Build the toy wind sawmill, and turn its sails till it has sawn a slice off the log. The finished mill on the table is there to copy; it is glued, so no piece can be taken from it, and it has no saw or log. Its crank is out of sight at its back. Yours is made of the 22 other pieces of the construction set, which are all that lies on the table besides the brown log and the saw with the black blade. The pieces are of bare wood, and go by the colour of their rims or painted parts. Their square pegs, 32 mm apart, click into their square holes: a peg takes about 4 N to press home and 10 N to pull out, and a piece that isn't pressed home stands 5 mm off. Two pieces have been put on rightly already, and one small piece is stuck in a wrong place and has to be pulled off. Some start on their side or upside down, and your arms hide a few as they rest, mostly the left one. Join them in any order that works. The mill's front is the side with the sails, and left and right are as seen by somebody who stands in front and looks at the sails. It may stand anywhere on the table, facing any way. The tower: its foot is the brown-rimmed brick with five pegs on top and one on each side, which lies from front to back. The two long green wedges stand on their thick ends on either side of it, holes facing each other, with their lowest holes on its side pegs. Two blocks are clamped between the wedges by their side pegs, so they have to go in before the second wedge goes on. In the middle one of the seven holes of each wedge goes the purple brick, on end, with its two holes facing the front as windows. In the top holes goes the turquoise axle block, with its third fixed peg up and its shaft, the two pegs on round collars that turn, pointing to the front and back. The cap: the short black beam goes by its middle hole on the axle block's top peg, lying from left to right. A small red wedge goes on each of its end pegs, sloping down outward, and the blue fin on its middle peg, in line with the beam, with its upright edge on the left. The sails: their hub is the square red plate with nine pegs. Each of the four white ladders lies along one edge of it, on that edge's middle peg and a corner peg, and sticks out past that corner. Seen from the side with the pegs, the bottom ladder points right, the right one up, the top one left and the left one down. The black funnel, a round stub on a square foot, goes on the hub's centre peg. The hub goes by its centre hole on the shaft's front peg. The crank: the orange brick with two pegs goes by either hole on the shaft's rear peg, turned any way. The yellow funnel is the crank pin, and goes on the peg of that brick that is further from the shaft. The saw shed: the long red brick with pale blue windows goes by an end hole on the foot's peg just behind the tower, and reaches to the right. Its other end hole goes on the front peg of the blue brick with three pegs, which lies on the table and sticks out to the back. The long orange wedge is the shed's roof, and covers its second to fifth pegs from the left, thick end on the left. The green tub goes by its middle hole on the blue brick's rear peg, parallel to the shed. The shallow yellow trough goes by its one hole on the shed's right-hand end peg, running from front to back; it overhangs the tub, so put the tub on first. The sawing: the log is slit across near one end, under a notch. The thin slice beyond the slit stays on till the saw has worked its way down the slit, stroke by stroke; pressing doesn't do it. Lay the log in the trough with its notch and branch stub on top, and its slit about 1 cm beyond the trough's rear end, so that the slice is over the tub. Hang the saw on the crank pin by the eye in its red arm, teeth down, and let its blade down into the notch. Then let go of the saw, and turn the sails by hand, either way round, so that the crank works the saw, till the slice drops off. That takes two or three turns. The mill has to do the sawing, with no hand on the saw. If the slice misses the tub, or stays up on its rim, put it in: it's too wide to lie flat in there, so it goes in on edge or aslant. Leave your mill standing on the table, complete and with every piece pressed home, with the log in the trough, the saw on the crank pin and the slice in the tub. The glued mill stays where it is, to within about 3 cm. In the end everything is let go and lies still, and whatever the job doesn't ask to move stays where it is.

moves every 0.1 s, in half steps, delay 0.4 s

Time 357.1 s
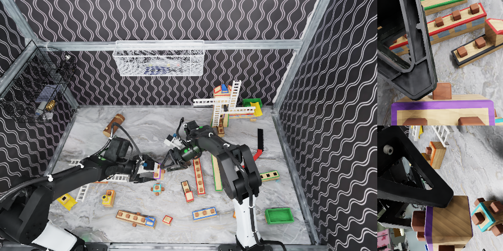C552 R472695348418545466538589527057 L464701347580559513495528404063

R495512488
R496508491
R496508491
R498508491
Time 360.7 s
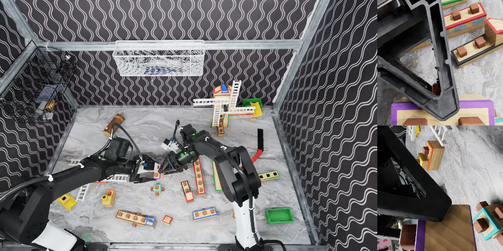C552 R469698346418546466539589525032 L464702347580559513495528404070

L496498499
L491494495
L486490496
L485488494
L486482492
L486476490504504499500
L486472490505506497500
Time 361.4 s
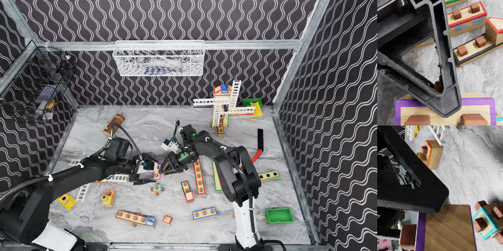C552 R469698346418546466539588525032 L463702347579559513495528404077

L488470491505506497500
L489470489505506495500
L491472487503506495500
L490472485503506497500
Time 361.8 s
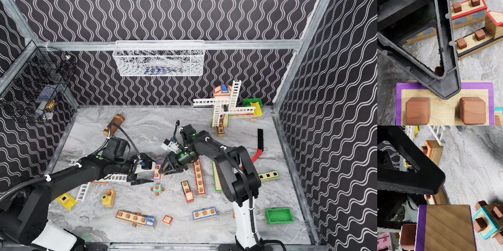C552 R469698346418546466539588525032 L460702347578561513496526403077

L490476485503506497500
L485468486503506497500
L478462488505506495500
L484464490505506495500
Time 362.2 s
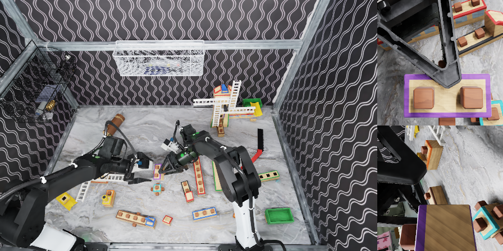C552 R469698346418546466539588525032 L458700347578561514496526404077

L493472488505506495500
L502482486503506497500
L504486486503506497500
L503484488503506497500
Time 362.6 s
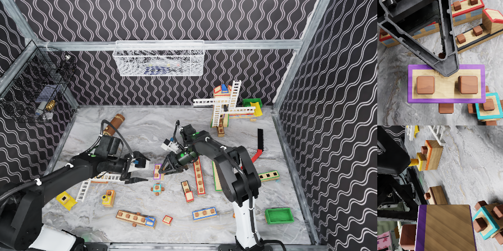C552 R469698346418546466539588525032 L456698347578561514497526403077

L503484488503506495500
L503486490503506497500
L503490495
L501496496
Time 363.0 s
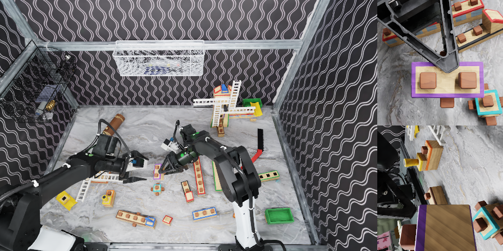C552 R469698346418546466539588525032 L454697347578561514497527404077

hold
hold
hold
R507500504507498498490
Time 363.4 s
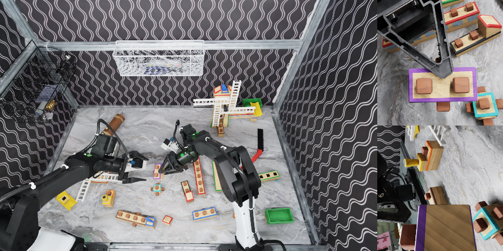C552 R469698346418546466539588525032 L455695346579559513495528404077

R516502510514498493490
R531504517526496486490
R544508520535494478490
R562506525542492474490
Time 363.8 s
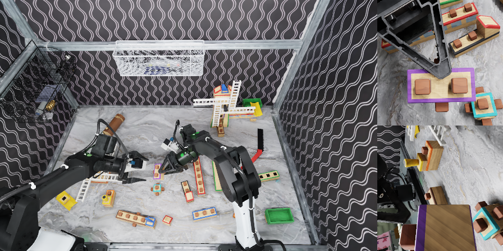C552 R469698346418546466539588526032 L455695345580559512494528404077

R569500527549492472490
R576496525552488468490
R579496523552486466490
R584500520549484463490
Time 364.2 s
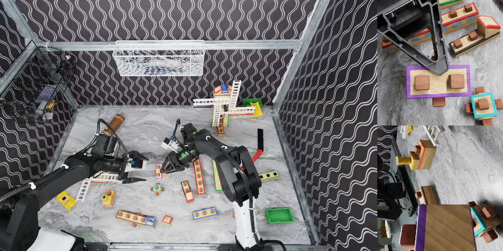C552 R471699347421552468541584536032 L455695346580559512494528404077

R588502519545482462490
R592502519544480460490
R595498517544480460490
R598496514540478457490
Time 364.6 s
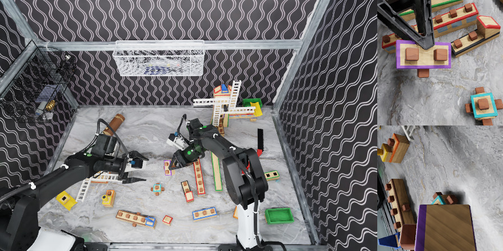C552 R479699350428565477547570554032 L455695346580559512494528404077

R601494510539476456490
R604498507535476454490
R608498506533474453490
R611496503532474451490
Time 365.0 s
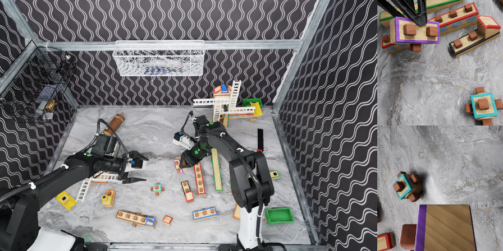C552 R491700354442581488550547573032 L455695346580559512494528404077

R612498499528472450490
R614500491522472448490
R618506486518472447490
R619508482513472445490
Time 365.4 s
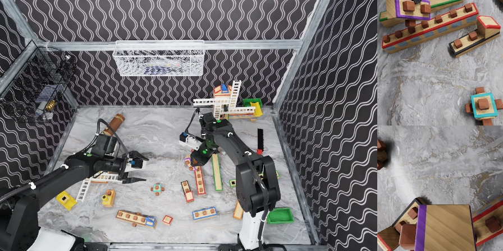C552 R504700356458591497547524585032 L455695346580559512494528404077

R621508481511472443490
R619506480509470442490
R618506476507470442490
R619506474503470443490
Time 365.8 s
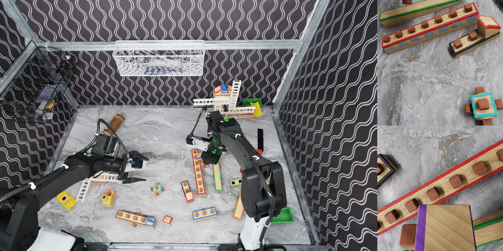C552 R518699357477597506537503593032 L455695346580559512494528404077

R618508476501470442490
R618508476499472442490
R616508475497472441490
R614502475497472441490
